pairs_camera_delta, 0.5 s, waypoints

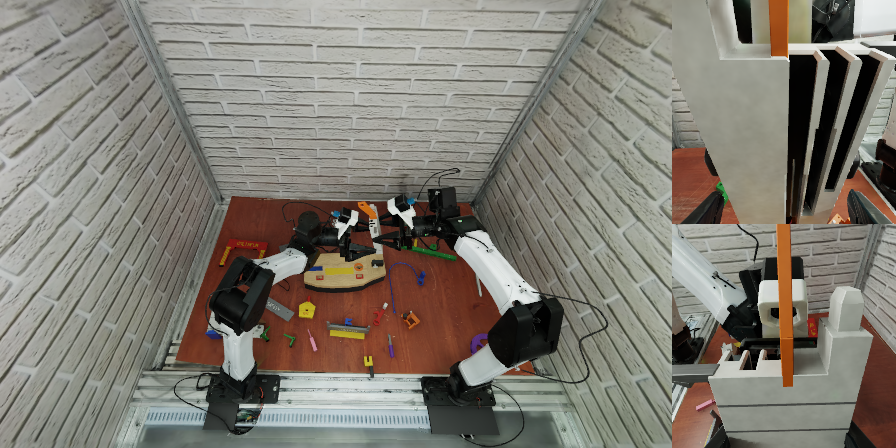R 116 18 749, -96 10 25, 9 -77 63, 60. L 103 42 778, 99 4 -12, -11 77 -63, 80. Camera 915, 2 -62 -79

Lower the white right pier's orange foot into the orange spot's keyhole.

R: position x=+0 y=+0 z=+0 rotation rx=+0.2 ry=+0.2 rz=+0.1 grip=-42 | L: position x=+1 y=-2 z=+1 rotation rx=+0.1 ry=-0.3 rz=-0.6 grip=+1
